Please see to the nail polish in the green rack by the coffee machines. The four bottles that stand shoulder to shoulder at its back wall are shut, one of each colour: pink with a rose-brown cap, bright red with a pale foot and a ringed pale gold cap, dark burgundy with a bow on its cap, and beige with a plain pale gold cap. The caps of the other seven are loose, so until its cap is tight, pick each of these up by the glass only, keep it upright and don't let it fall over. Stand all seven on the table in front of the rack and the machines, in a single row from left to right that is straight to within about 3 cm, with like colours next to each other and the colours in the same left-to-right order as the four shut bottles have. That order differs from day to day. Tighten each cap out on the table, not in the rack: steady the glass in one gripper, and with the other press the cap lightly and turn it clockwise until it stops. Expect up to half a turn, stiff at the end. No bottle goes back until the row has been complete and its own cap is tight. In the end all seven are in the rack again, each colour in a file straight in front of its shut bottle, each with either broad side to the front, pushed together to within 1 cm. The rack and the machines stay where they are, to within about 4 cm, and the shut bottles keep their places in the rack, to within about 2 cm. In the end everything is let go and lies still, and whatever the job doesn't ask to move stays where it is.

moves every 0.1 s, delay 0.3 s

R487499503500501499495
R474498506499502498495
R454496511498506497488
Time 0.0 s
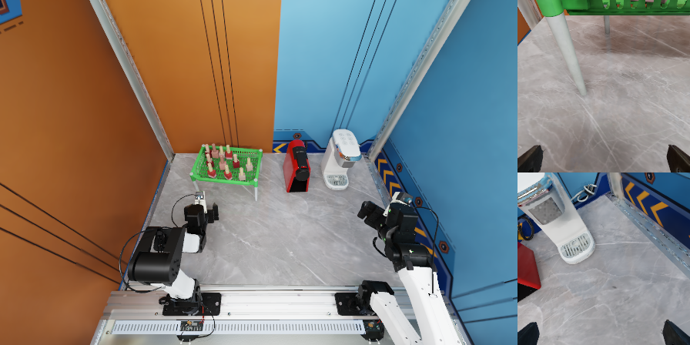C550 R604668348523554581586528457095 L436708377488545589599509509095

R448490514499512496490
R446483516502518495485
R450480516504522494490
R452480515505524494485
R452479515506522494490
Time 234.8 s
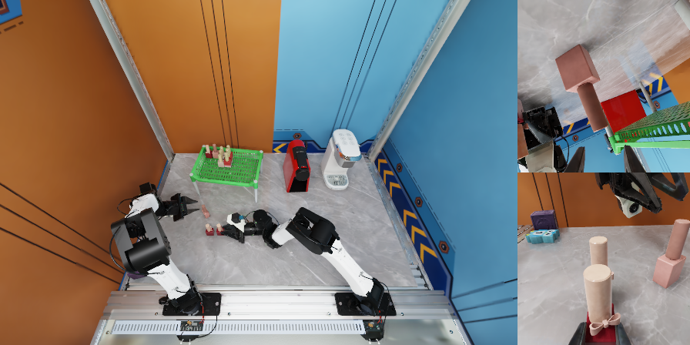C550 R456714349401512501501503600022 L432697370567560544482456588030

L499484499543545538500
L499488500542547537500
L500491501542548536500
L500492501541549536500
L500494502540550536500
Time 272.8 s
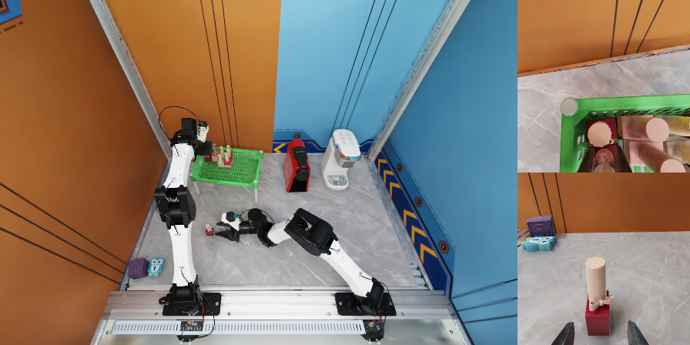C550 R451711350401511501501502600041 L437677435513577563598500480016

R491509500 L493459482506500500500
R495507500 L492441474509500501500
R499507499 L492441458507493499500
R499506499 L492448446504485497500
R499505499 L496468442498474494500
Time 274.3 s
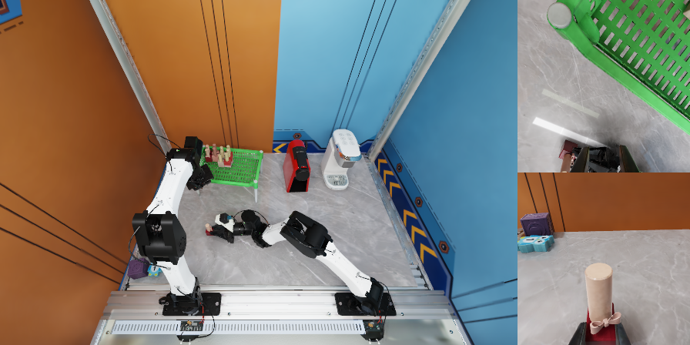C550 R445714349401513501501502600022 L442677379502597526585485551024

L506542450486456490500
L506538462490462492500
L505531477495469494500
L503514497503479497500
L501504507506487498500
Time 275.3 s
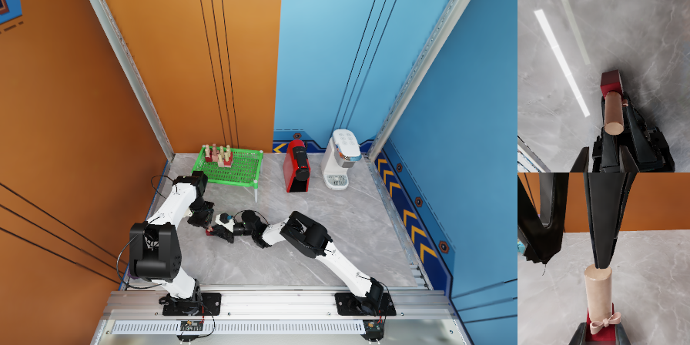C550 R445714349401512501501503600021 L447699347510599492529504596024

L496499505503499501500
L498500502
hold
hold
hold
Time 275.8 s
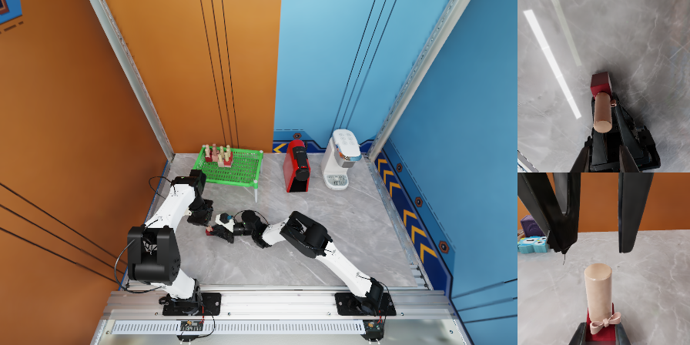C550 R445714349401512501501503600021 L446697350510599499525498597024

L498502499500500502500
L498503500500500504500
L498504500500500505506
L499504501500500506506
L499505501500500506506
L500505501499501506500
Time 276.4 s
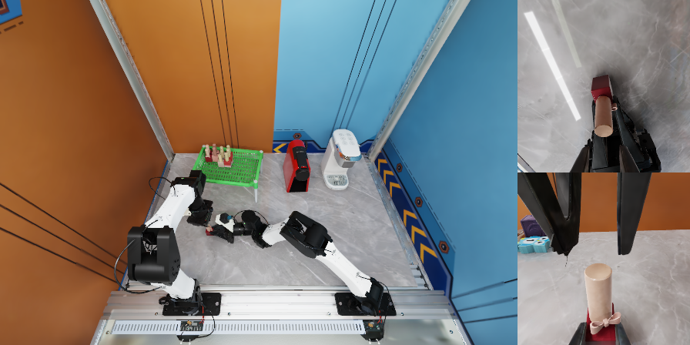C550 R445714349401512501501503600021 L446698350509600499525499597024

L500511501499501504500
L500517500499501503500
L500520500
L501519502
L502513504
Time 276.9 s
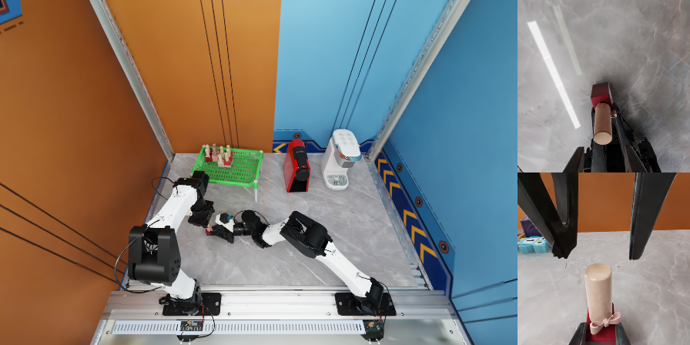C550 R445714349401512501501503600021 L445700350503600500524499597031

L502510503
L502508502
L502507500
L502507500
L502507499497501501494
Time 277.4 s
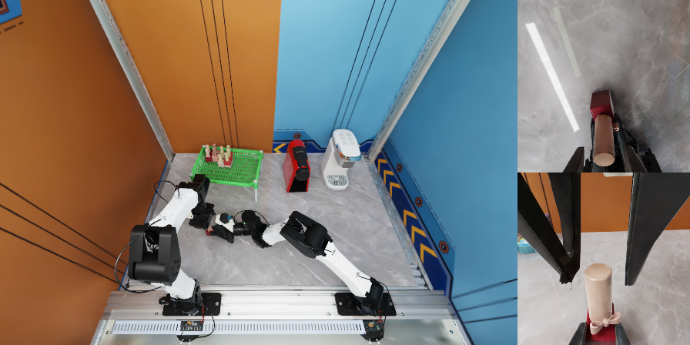C550 R445714349401512501501503600021 L444703350502600501524499597031

L502506499498501501494
L501503500
hold
hold
hold
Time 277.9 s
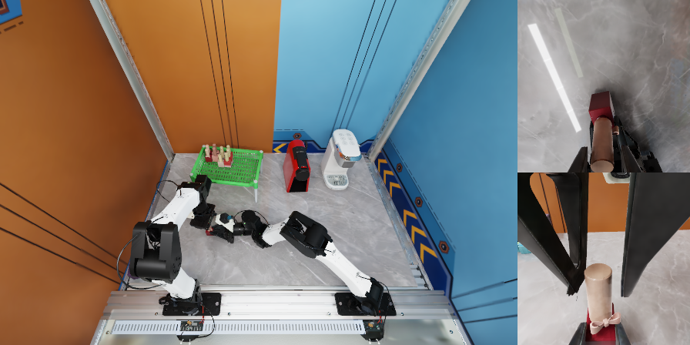C550 R445714349401512501501503600021 L445705350501600499525500597026

L500500500500500500475
L500500500500500500475
L500500500500500500485
L500500500500500500485
L500500500500500499485
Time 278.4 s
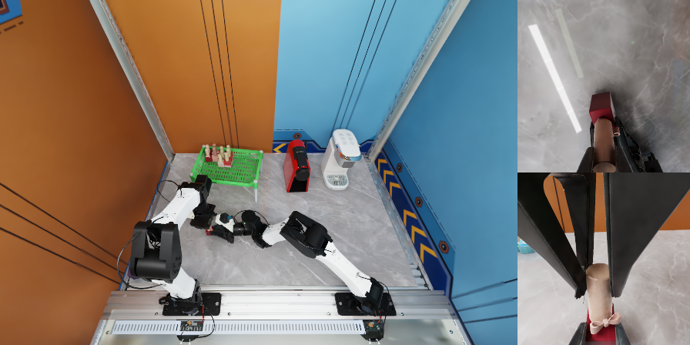C550 R445714349401512501501503600021 L445705350501600499525500597016

L500501500500519498490
L499502500501538496490
L500502500501554495490
L500501500502562495490
L501501500502547496490
L501501500501530497490
L501500500501516497514
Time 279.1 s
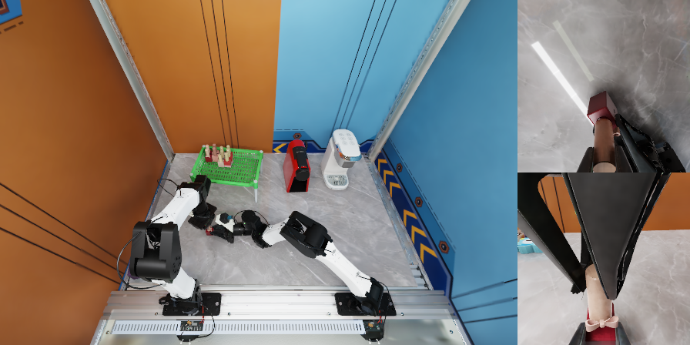C550 R445714349401512501501503600021 L445706350503600499555500584016

L500500500500508497507
L500500500500505498505
L502500500500503497500
hold
hold
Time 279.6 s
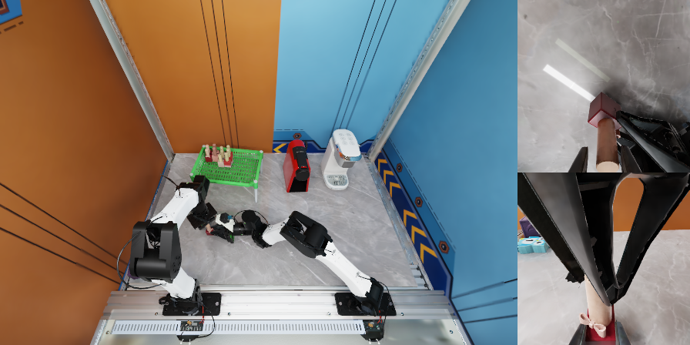C550 R445714349401512501501503600021 L445706349503600498578498563026

hold
L500499501500480501500
L500498501499461503500
L500498500498446504500
L501498500498437505500
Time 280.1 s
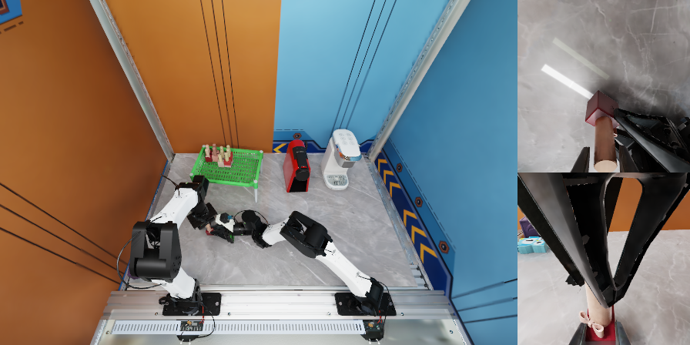C550 R445714349401512501501503600021 L445706349506600498579496561023

L500498500499452505500
L500498500500469505500
L498498501500484504500
L498498501500491503500
L498498500500495503500
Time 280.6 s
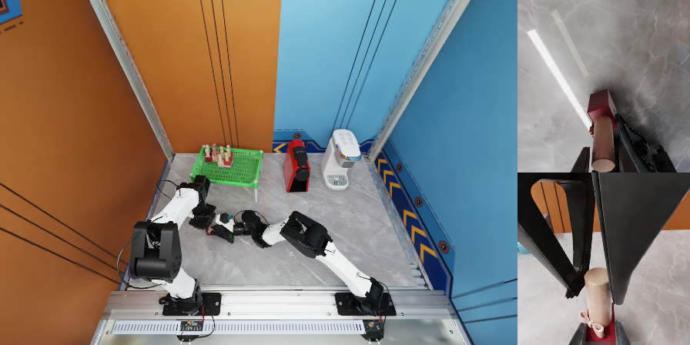C550 R445714349401512501501503600021 L446706350505600499535500593023

L498498501500496503478
L499498500500498502478
L499498501500499501485
L499498501500500501485
L499498501500501501485
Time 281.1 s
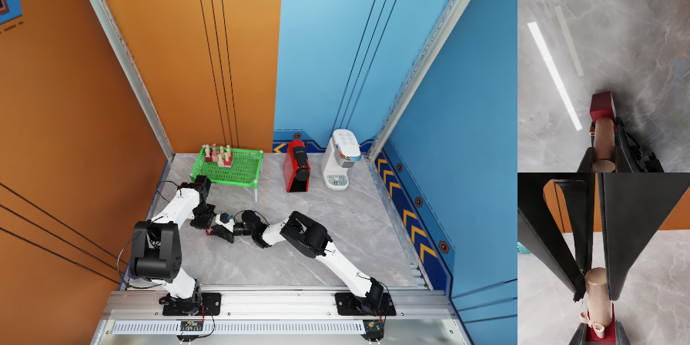C550 R445714349401512501501503600021 L445706350502600499525501597016

L500502501
L500507501
L499507501501504500490
L499506501501508499490
L499506501501528497490
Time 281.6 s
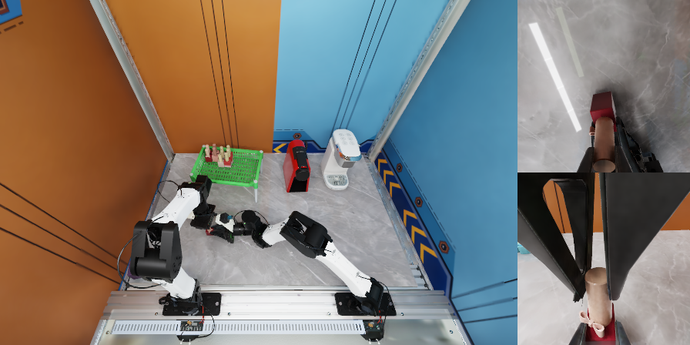C550 R445714349401512501501503600021 L445706350501600499525501597016

L500506501502547496490
L500506500503561495490
L500506500503568494490
L500504500504571494490
L500502500504573495490
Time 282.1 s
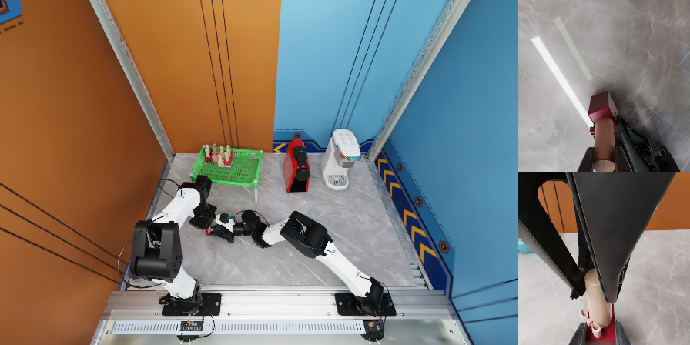C550 R445714349401512501501503600021 L445706350502600498549501587016

L500502501505575495490
L500502500506576495490
L500500500500500500490
L500500500500500500490
R501501498 L500500500500494500490
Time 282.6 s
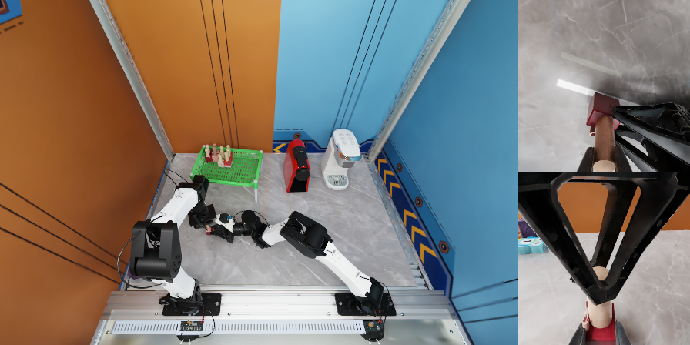C550 R445714350401512502503502600021 L445706349505600498594496534016

L499500503
L500500503
L501500504503508500490
L503500505504515500490
L502500505504521500490
L501500505505525499490
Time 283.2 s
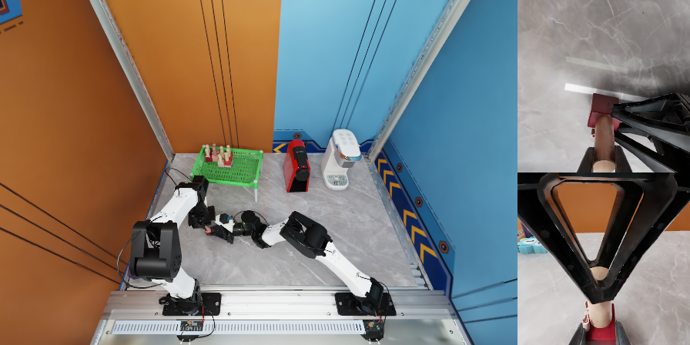C550 R445714349401511501501502600021 L445706348505600496598496520016

L501500505505528498490
L501500505505532498490
L501500505505534497490
L502501505505535497490
L502501504505536497490
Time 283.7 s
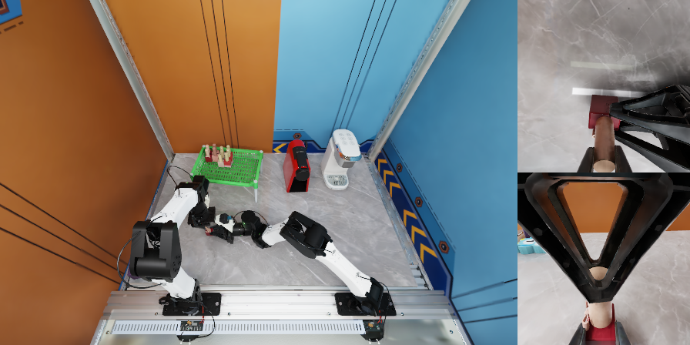C550 R445714349401511501501503600021 L444706348504600497600496504016

L502501504505535497490
L502501504505534497490
L501501504505534497490
L501501504505528497490
L502501504504521497490
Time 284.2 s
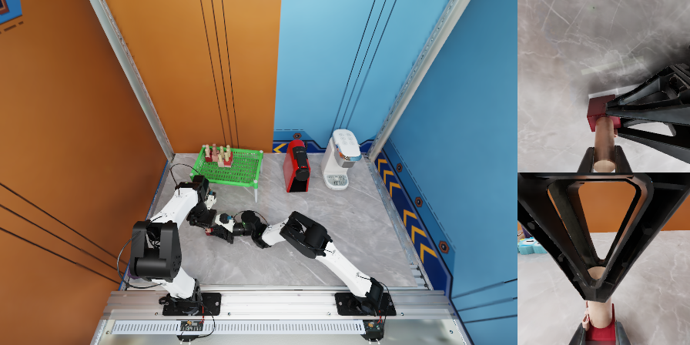C550 R445714349401511501502503600021 L444706348504600497597495477016

L501501504504515497514
L501501504504511497508
L501501503503509497505
R500500502 L501501503503505497500
R500500503 L501501502502503497500
